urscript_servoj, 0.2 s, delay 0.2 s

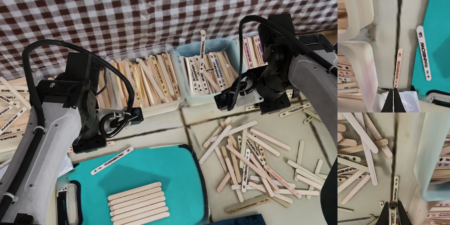R joints -6 123 101 -60 0 -100, 446 -278 80, 15 0 -99, 99 6 15, 11. L joints -17 126 106 -61 -3 71, 450 107 78, 17 2 -99, -98 -4 -17, 0. Camera 147 6 758, 42 -10 -90, -22 -97 1
servoj([-0.1120, 2.1463, 1.7597, -1.0405, -0.0047, -1.7367]) # right
rq_move(226) # right
servoj([-0.2921, 2.2058, 1.8509, -1.0650, -0.0587, 1.2472]) # left
rq_move(255) # left

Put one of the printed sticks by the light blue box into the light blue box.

servoj([-0.0567, 2.1068, 1.7798, -0.9752, -0.0269, -1.6932]) # right
rq_move(236) # right
servoj([-0.2700, 2.3373, 1.9931, -1.1868, -0.0132, 1.2769]) # left
rq_move(205) # left
